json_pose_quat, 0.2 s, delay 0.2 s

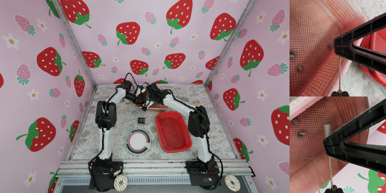R 462 27 146, 60 27 -75, 36 75 56, 6. L 432 69 121, -3 -81 -59, -74 -38 56, 4. Camera -124 63 878, 63 0 -77, -1 -100 0
{"right": {"position": [0.462, 0.027, 0.146], "rotation": [0.267, 0.270, 0.896, 0.230], "gripper": 0.006}, "left": {"position": [0.432, 0.069, 0.121], "rotation": [0.421, 0.813, -0.364, 0.169], "gripper": 0.004}}

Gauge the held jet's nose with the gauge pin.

{"right": {"position": [0.460, 0.028, 0.147], "rotation": [0.262, 0.267, 0.898, 0.232], "gripper": 0.001}, "left": {"position": [0.419, 0.081, 0.119], "rotation": [0.432, 0.826, -0.337, 0.135], "gripper": 0.000}}
